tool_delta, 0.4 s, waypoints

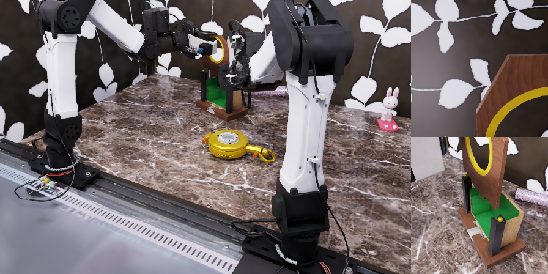R 68 338 968, -19 31 93, 98 -1 20, 30. L 18 265 1133, 88 -1 48, -3 100 7, 11. Camera 527, -1 48 88, 100 1 0

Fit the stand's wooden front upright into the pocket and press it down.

R500500500500500500501 L501506498499500499489
